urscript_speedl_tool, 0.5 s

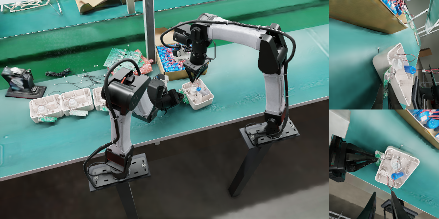R 121 865 760, -5 99 -11, 67 11 74, 23. L 71 967 745, 69 43 58, 61 -77 -16, 6. Camera 1004, 0 82 57, 100 0 0

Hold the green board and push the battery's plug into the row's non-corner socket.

speedl(in_tool([0.000, 0.000, 0.000, 0.00, 0.00, 0.00]), a=5) # right
rq_move(195) # right
speedl(in_tool([0.002, 0.005, -0.004, 0.01, 0.00, 0.00]), a=5) # left
rq_move(255) # left
